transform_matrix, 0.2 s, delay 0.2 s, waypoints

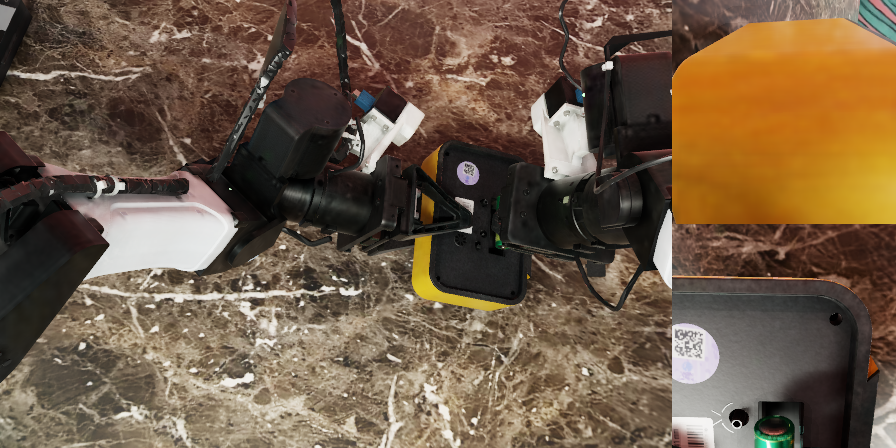R 379 -108 65, 12 38 -92, 15 -92 -36, 13. L 369 -56 46, 14 -91 -38, 6 -37 93, 40. Camera 124 -13 754, 30 8 -95, 25 -97 0
right matrix: 0.982 0.146 0.121 0.379 0.090 -0.920 0.380 -0.108 0.167 -0.362 -0.917 0.065; gripper: 0.013
left matrix: 0.988 0.055 0.144 0.369 0.154 -0.373 -0.915 -0.056 0.003 0.926 -0.377 0.046; gripper: 0.040

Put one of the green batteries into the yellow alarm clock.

right matrix: 0.979 0.161 0.121 0.378 0.104 -0.919 0.381 -0.109 0.173 -0.361 -0.917 0.062; gripper: 0.000
left matrix: 0.985 0.087 0.149 0.368 0.171 -0.387 -0.906 -0.056 -0.021 0.918 -0.396 0.042; gripper: 0.024
